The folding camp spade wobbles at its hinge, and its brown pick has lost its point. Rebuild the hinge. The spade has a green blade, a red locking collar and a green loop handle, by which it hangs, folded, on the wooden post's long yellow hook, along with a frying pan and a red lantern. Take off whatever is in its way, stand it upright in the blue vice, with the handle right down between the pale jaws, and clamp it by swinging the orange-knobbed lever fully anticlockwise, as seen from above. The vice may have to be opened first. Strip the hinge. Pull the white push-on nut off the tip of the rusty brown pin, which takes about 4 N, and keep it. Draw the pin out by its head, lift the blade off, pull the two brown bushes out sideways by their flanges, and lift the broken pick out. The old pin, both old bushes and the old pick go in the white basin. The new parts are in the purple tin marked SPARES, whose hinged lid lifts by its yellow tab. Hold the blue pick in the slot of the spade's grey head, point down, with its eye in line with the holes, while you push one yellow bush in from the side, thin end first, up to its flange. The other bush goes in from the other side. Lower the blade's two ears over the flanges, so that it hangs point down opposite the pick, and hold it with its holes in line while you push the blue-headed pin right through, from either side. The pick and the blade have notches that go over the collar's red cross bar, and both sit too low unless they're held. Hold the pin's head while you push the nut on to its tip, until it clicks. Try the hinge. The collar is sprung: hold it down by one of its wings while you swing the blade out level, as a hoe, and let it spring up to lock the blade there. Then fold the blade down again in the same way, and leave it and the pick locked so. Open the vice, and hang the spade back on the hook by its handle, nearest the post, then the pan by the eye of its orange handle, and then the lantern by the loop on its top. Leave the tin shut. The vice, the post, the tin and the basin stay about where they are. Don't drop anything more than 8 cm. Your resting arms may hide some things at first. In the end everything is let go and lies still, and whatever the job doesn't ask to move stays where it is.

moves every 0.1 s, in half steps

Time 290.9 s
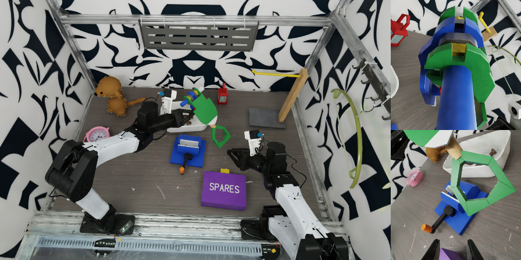C556 R532688355428536560568554549027 L497668388586517549544427448012

R524402556511566566500 L498426566490446450490
R528402555512568564506 L499428568487450447490
R533404554514570566505 L502424571486454445490
R538404552514572566507 L505414571486458443490
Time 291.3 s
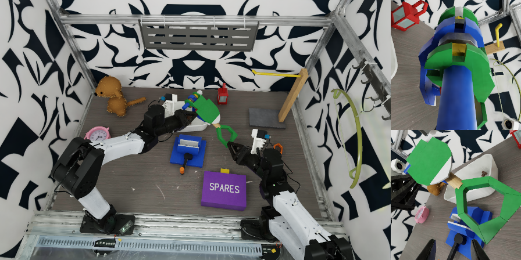C556 R533682361443519580562574526036 L500674390581521555539411476012

R543404550513574569500 L509402573488460438490
R546408548513574569506 L510396571488460436490
R549410545512574570500 L512398570486462434490
R549418542511574569506 L512402570490462439490
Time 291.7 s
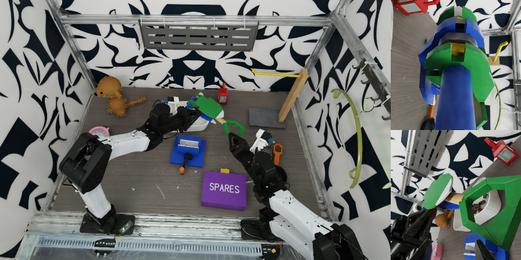C556 R534678366465510593547588508044 L504676393581521555524403502012

R549412539512574570505 L512404570496464445490
R546402536515574570507 L504400564511464455490
R545396535516574572505 L497394556523466463490
R531398534516564566506 L490390552531466469490
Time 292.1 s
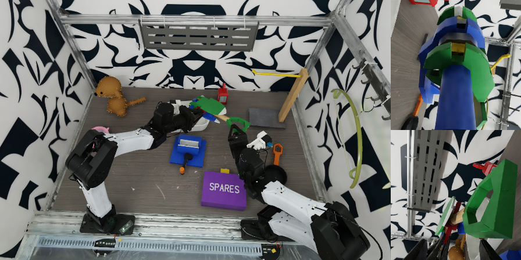C556 R536672372492507599524597495052 L506678395580522555514403517012

R517406533514556560500 L490388552535468474490
R513424521513540545500 L490390552537468475490
R518444508511528530500 L490390549538470477490
R523464498509518519500 L488396546537470478490
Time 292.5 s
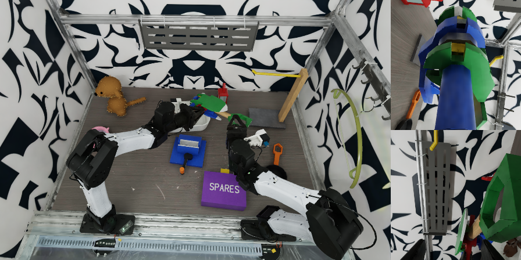C556 R536665376507504600507600496055 L507674397580518558511402515012

R516468497506512513500 L482410543534472481490
R510468499508510512500 L480430537528474483490
R509466498509508510500 L479448530521478487490
R504466499508506509500 L482460525518482490490
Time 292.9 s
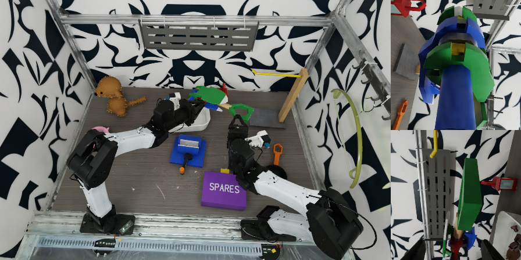C556 R538665376511504599504600496055 L507667400577508564505400507012

R501472499507502507500 L486470518512486492490
R501478499505500506500 L489478512509490495490
R501490499 L493486507506494497490
L497494503
